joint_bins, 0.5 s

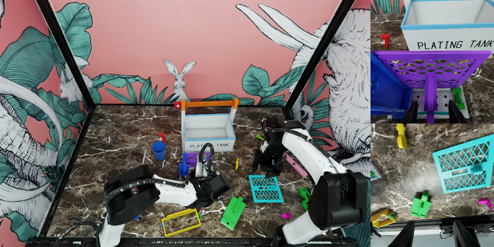R joints 6 90 73 -79 -8 23, 240 -252 143, -12 14 -98, -31 -95 -9, 50. L joints -67 111 61 -6 -55 -50, 285 -26 86, 87 2 -50, 2 -100 0, 37. Camera -136 48 887, 64 -1 -76, 0 -100 1

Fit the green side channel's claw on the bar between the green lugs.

132 162 115 130 93 153 111 131 116 140 102 131 130 105
